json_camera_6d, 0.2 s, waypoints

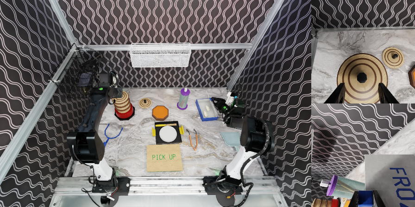R 398 -28 956, -40 -58 71, 54 48 70, 18. L -239 -72 864, 2 -11 99, 100 0 -2, 46. Camera 879, -1 -62 -78
{"right": {"position": [0.398, -0.028, 0.956], "rotation": [0.745, -0.656, -0.121, 0.535, 0.479, 0.696], "gripper": 0.018}, "left": {"position": [-0.239, -0.072, 0.864], "rotation": [-0.004, -0.994, -0.109, 1.000, -0.002, -0.016], "gripper": 0.046}}

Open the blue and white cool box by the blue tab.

{"right": {"position": [0.419, -0.032, 0.951], "rotation": [0.835, -0.547, 0.050, 0.316, 0.552, 0.772], "gripper": 0.013}, "left": {"position": [-0.239, -0.072, 0.864], "rotation": [-0.004, -0.994, -0.108, 1.000, -0.002, -0.016], "gripper": 0.045}}
